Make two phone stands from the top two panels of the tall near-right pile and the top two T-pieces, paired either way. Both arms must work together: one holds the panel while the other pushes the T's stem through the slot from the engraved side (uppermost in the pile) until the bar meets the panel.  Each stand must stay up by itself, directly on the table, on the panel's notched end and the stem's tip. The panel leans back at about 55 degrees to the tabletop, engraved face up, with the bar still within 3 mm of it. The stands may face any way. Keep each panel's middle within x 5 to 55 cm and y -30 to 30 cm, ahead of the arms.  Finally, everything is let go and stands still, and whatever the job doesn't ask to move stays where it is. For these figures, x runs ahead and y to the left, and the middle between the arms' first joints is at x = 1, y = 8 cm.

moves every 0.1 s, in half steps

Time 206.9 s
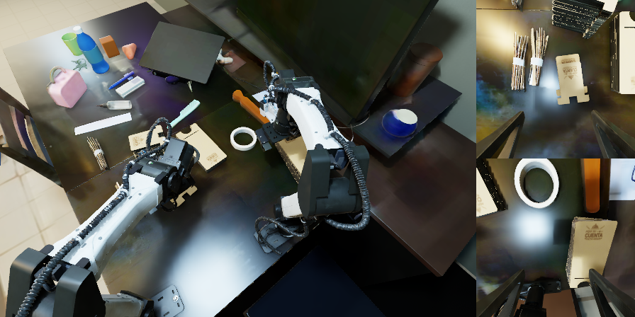C557 R533659365496599514590498543094 L449667330471589534576500565094

R609516516478492496500 L538576535506482506500
R588528508482490498500 L528566529506484506500
R570534506485490499500 L521556525507486509500
R549528507492490499500 L510540519507486509500
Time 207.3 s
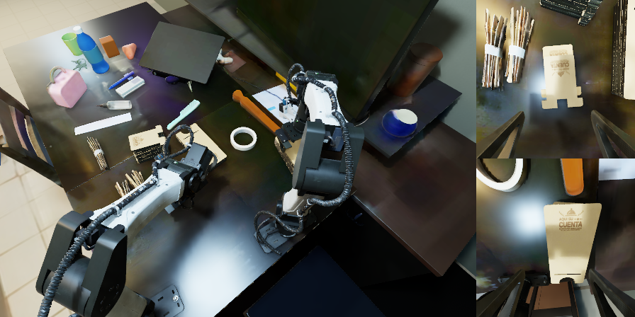C557 R548664366498600504591500542094 L455677334469589533573500568094

R538524512498492499500 L505532515506488508500
R528522510497492501500 L501524509504490508500
R523520506497494501500 L497518508504492508500
R515516501497494503500 L495510507504494508500
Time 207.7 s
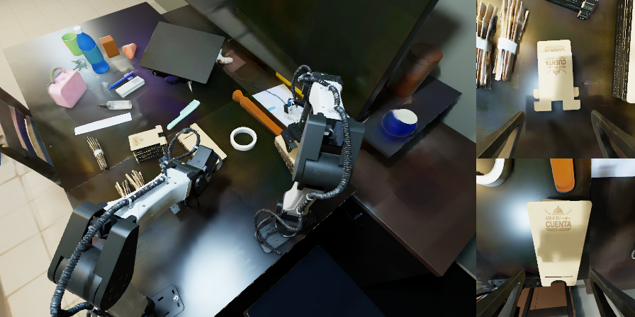C557 R552666368500600504590498543094 L457680335469589533571499570094

R509512499497496503500 L492506504503494510500
R503510497497496503500 L489506500501496509500
R501510496496496505500 L489506500500496511500
R501510496496498505500 L489506500500496511500
R501510496496498505500 L487506500500496511500
R499510496496498505500 L489504500501496509500
R499510496496498505500 L489504500501496509500
R499510496496498505500 L487504500501496509500
R501510496496498505500 L488504498501496509500
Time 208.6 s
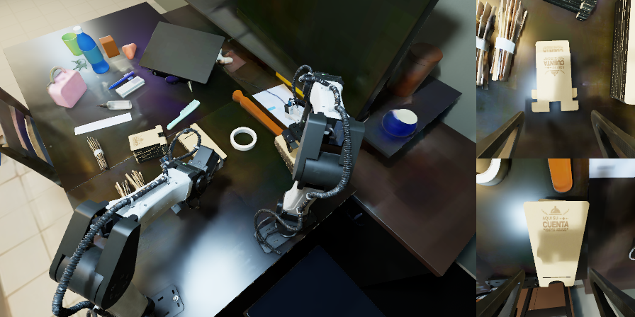C557 R553666368500600504590498543094 L458681336469589534571498571094

R499510496496498505500 L488504498499496510500
R499508496496498505500 L488504498499496510500
R499506497 L488504498499496510500
R499506497 L488504498499496510500
R499506496 L488504498499496510500
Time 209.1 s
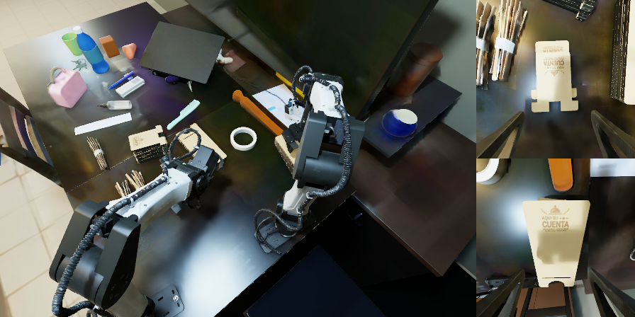C557 R553667368500600503590498544094 L458681336468588534570498571094

R499506496 L488504498499496510500
R499506497 L490502499499498508500
R499506497 L494498500
R499506497 L496496501
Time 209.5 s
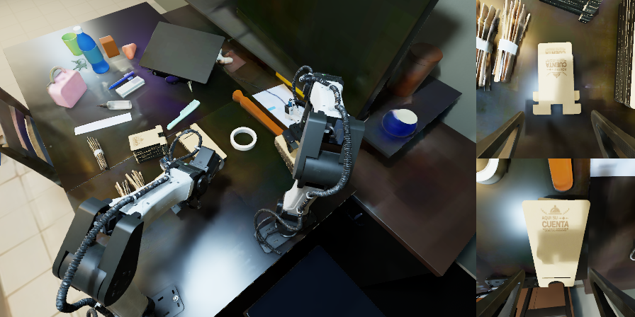C557 R553667368500600503590498544094 L457681336465587534570500572094

R499506497
R499506497
R499504497
R497502497
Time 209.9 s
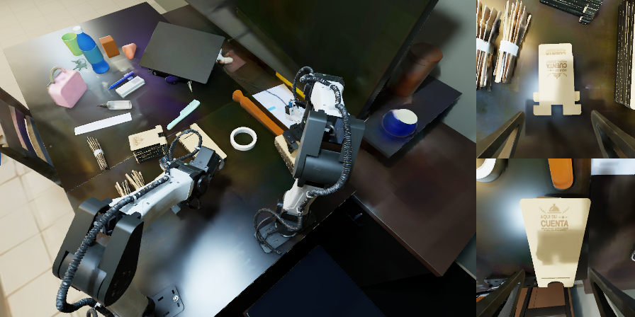C557 R554667368500600502590499544094 L456681336465587534570500572094

R497502497
R496500499
R496500499
R496500499
R496500499
R496500499
R496500499
R496500499
R498510495 L501510498
R500520494 L503516497502498501500
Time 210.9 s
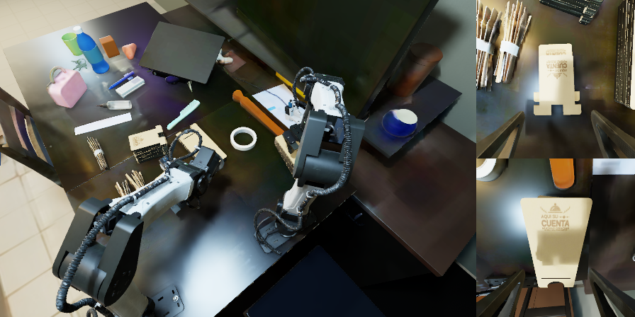C557 R554668367499600502590500544094 L456681336465587534570500572094

R500524494501500503500 L503522497
R502520501 L503528497
R502516505506500500500 L499532496
R504514506506500500500 L498534495503496499500
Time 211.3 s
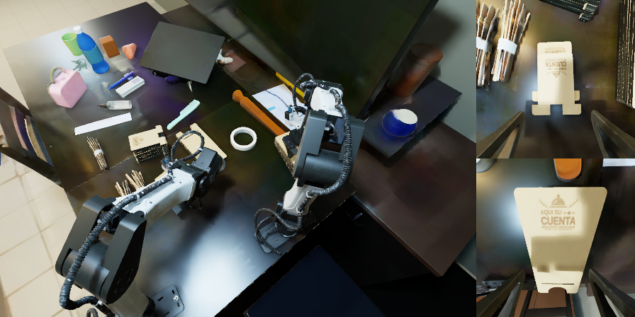C557 R554672366498600500590501544094 L457683336464587534570501572094

R502514505506500500500 L498536493
R502512505506498500500 L500532494
R502506507506498500500 L499528496
R502500507506500500500 L499522496
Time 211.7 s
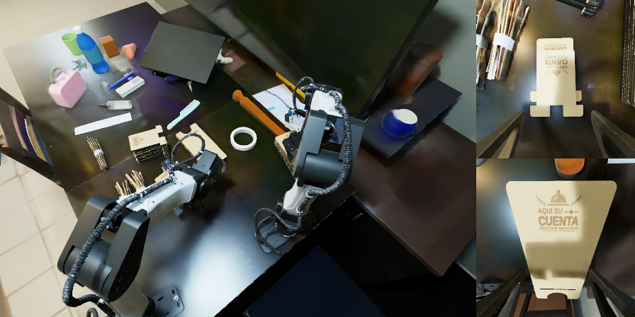C557 R554674365498600501590501544094 L457684336464587534569500572094

R501496509507500498500 L498520495
R500496506 L496520492
R499496504 L496520492
R499496504 L496520492
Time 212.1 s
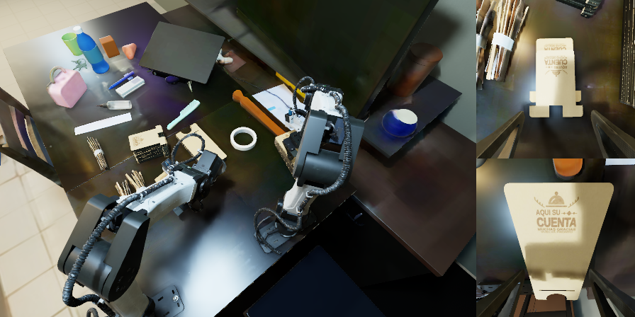C557 R554674366498600502590501544094 L457685336464587535569500572094

R499496504 L496518492
R499494504 L496518492
R499494504 L498516495
R498494506 L499512497
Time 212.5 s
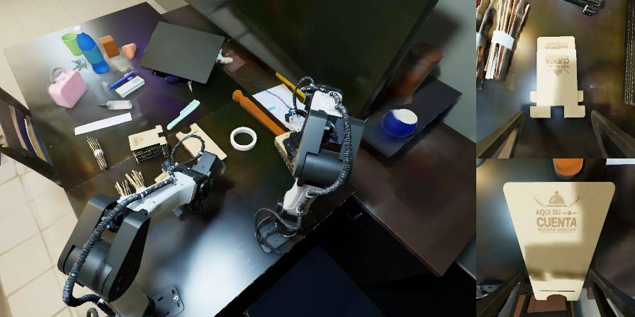C557 R554674366498600502590501544094 L457685335464587534569500573094

R499494504 L499512497
R499494504 L499512497
R499494504 L499512497
R499492504 L497512497
R498492506 L499510497
R499492504 L499510497
R499492504 L499510497
R499492504 L499510497
R499492504 L499510497
R501496504 L499510497
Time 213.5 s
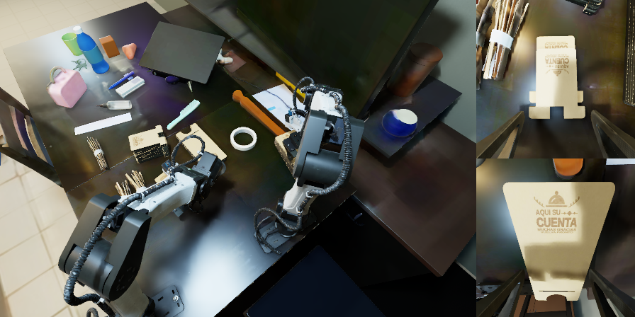C557 R554675366498600502590501544094 L457686335464587534569499573094

R499498504 L499508497
R499498504 L500504500
hold
R499496504
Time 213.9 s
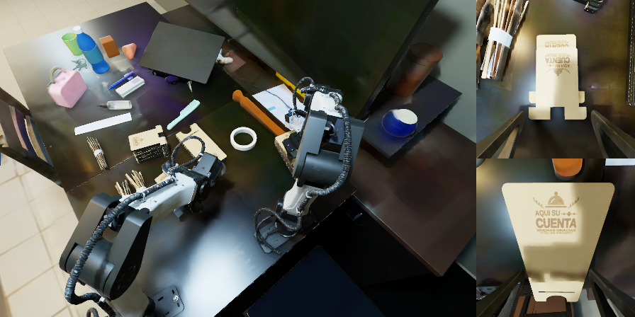C557 R554675366498600503590500544094 L457687335464587534568499573094

R499496504
R499496502
hold
hold
hold
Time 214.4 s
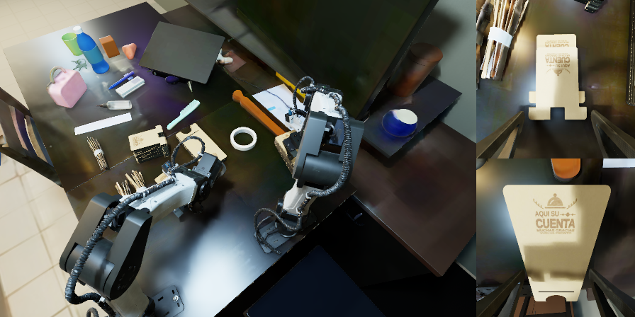C557 R554674366499600504590500544094 L457687335464587534568499573094

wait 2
R500502500 L500506500
R500506500 L500512500
R501508498 L500516500
R500506500 L500512500
L501504503
